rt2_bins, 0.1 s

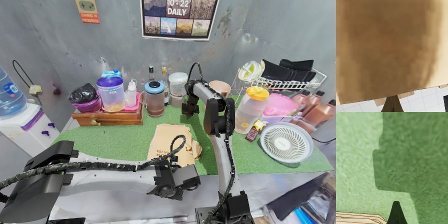R 502 -255 46, 7 6 -100, -15 -99 -7, 0. L 106 -117 35, 22 -16 -96, -29 -95 10, 0. Camera -83 -65 637, 73 -8 -67, -8 -100 4

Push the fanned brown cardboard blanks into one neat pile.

0 127 134 126 129 128 127 255 130 127 128 128 127 128 255
